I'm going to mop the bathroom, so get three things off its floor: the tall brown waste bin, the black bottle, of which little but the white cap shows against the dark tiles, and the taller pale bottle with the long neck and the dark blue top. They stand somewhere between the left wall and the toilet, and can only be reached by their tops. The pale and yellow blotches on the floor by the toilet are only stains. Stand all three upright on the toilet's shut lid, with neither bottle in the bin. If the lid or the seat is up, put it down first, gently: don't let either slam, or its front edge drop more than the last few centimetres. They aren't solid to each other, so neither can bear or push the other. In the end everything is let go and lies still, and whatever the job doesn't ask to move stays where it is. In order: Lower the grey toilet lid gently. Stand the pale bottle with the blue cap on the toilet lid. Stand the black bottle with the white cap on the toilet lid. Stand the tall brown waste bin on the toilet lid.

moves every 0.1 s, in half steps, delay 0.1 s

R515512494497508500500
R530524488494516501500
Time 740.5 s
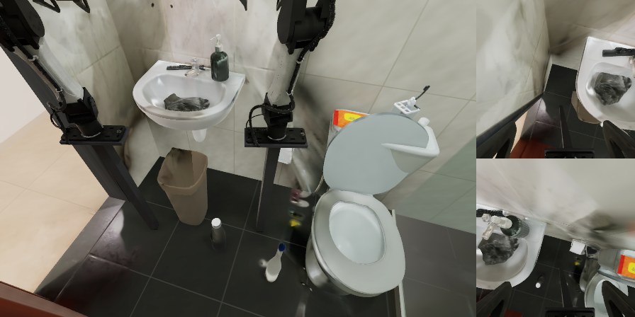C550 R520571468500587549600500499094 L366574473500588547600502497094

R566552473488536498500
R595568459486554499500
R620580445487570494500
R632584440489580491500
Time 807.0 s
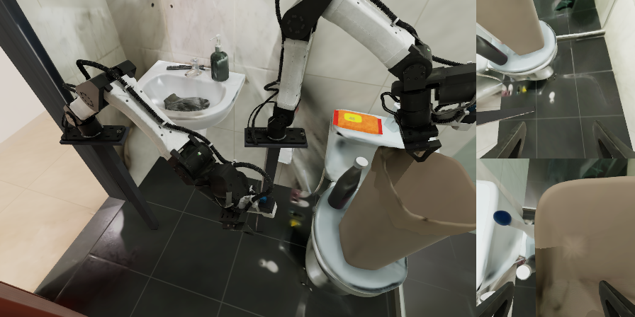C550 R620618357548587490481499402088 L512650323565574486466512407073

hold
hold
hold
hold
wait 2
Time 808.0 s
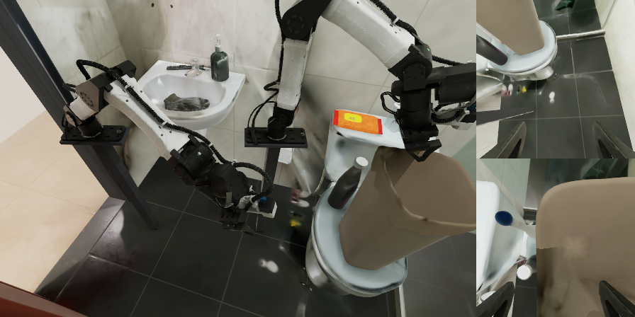C550 R620618358549587490482499402088 L512650323565574486466512407073

hold
hold
hold
hold
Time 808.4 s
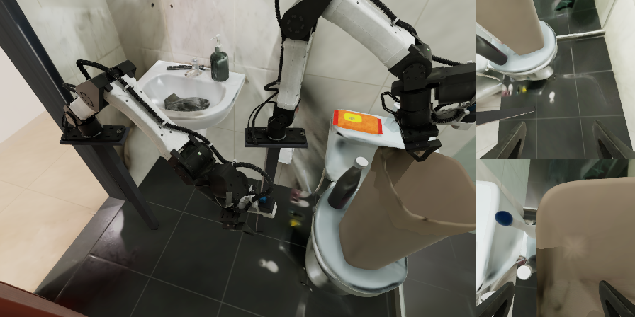C550 R620618358549587490482499402088 L512650323565574486466512407073

done
